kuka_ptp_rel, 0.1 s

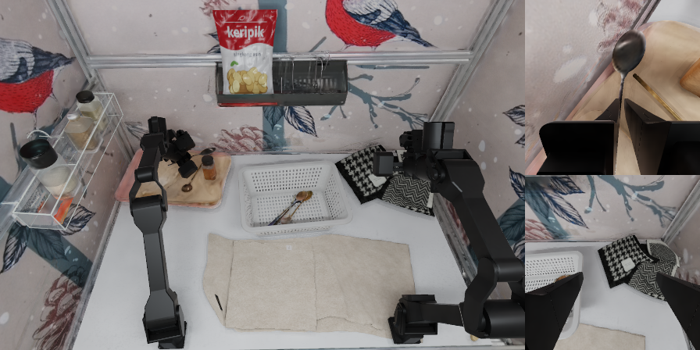R joints 0 71 75 -44 1 0, 356 -309 295, 76 -1 -65, -1 -100 0, 86. L joints 10 145 127 -40 24 64, 610 342 62, 55 -32 -77, -78 -54 -33, 4. Camera -199 71 899, 65 -1 -76, -2 -100 0

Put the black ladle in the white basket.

L: PTP_REL {A1 -1.32, A2 -4.07, A3 0.01, A4 -2.04, A5 -0.01, A6 -3.06}
L: GRIP(0.0)
